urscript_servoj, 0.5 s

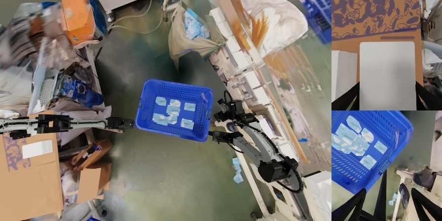R joints 22 61 32 -45 -4 -14, 181 -346 918, 22 16 -96, 59 -81 0, 93. L joints 100 127 138 -72 -6 -10, -110 941 1094, -19 45 -87, 93 38 0, 83. Camera 55 0 1753, 11 8 -99, 13 -99 -7
servoj([0.3794, 1.0704, 0.5582, -0.7937, -0.0636, -0.2420]) # right
rq_move(3) # right
servoj([1.7496, 2.2111, 2.4055, -1.2629, -0.1032, -0.1801]) # left
rq_move(30) # left

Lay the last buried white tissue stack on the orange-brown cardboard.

rq_move(0) # right
servoj([1.7558, 2.1751, 2.3001, -1.1617, -0.0849, -0.1718]) # left
rq_move(0) # left
